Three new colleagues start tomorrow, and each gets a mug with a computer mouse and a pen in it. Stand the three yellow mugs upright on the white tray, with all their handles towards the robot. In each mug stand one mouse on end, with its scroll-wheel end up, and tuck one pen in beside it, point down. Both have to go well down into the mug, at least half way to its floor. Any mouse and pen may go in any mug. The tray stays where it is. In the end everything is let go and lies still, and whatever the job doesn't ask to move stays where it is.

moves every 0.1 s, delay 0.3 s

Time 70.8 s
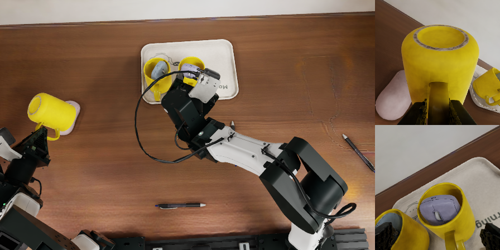C569 R506687354504538592587545478074 L412687320519525595581442499014

R494476479503494521500 L536478512502497482490
R493476479503494521500 L534478512503496482490
R493476478503494521500 L532478513503495483490
R493477477503494521500 L531480514503495482490
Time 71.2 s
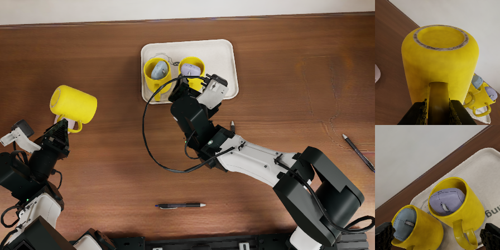C569 R507684349494536593578560482074 L427685324525522594568427499014

R494477478503494520500 L529481513503494483490
R494477478503494520474 L528478514504494483490
R495477477503494520474 L528477515504493482490
R495478477503494520488 L525474516505493483490
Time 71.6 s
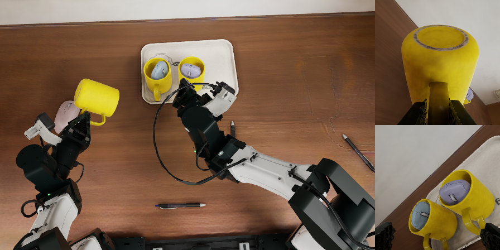C569 R507681343485532594567573486074 L441683328529519594554416500014

R495479476503494520500 L525477515504492482490
R496479476502494521500 L526479516504492482490
R496481477502494519500 L524478516505492483490
R495480480502494520500 L524477517505492482490
